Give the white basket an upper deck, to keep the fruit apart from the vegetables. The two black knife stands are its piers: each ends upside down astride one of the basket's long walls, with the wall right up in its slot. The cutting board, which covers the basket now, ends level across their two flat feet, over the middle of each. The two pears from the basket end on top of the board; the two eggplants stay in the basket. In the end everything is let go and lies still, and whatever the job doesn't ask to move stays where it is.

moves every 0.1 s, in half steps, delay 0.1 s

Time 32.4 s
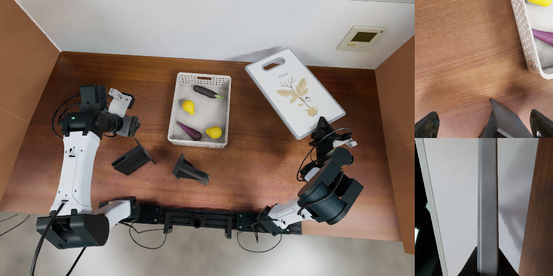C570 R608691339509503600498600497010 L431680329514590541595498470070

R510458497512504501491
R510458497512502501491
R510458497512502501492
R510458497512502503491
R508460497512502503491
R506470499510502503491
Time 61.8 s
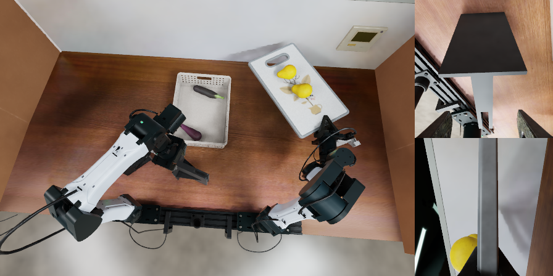C570 R610688340509499600496600502010 L476686295526596487542501591050

R504492496 L501500494
R504494498
R504498498
R502496498
hold
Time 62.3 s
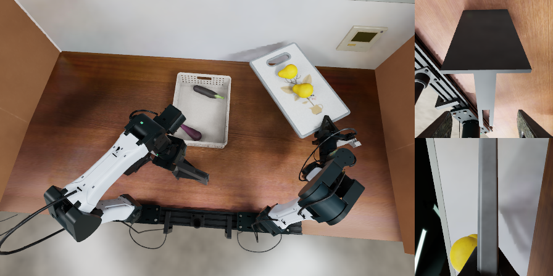C570 R610687339510498599497600502010 L476686294527595486540502592050

hold
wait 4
L504510500
L508522497502500498500
L516540495
L519554490502498498500
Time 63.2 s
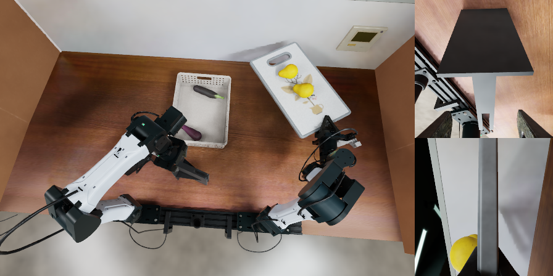C570 R610687339510498599497600503010 L477689294528595487541500591050

L519562490
L517566490
L513552493
L509542493496496502500
L504526498496496502500
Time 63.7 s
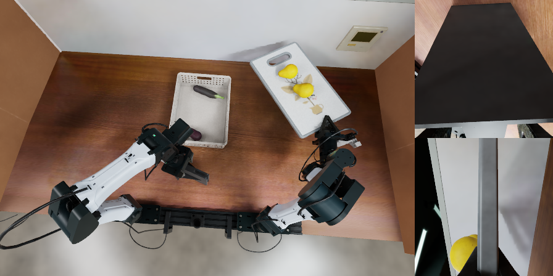C570 R610687339510498599497600503010 L481701292530595488541498591050

L500516500496496504500
L500510502
L502508504
L500508504
L500508504
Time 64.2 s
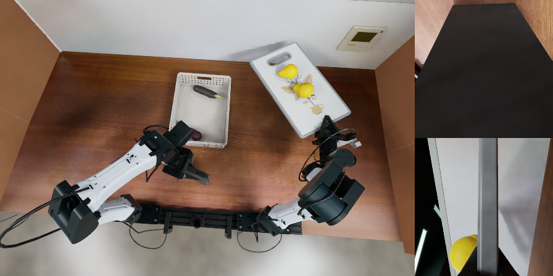C570 R610687339510498599497600503010 L481702291529595488540499592050

L500508504
L500504504
L500502504
hold
hold
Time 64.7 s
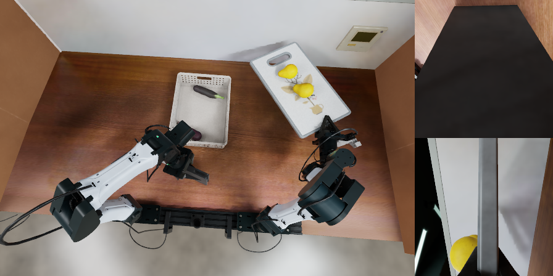C570 R610687339510498599497600503010 L481703291528595487540501592050

hold
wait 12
L502498502502500498460
L502498502502500498460
L500498500500500500472
L500498498500500500481
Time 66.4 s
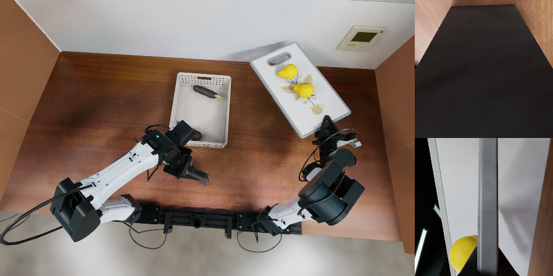C570 R610687339510498599497600503010 L482703292529595487540500592021

L500498498500500500481
L500498498500500500481
L494484501
L490470503
L495442507508506495490
L503418512515512487490
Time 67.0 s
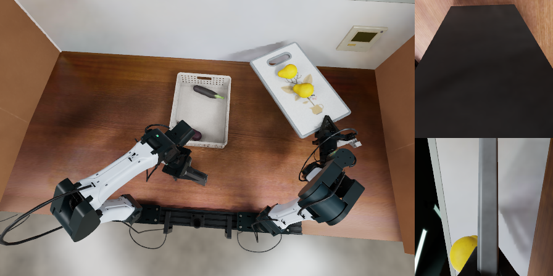C570 R610687339510498599497600503010 L480699291526596486541502591021

L522392518538534476490
L538374523557552468490
L554380539578564473490
L561398550588570480490
L565428576596566495490
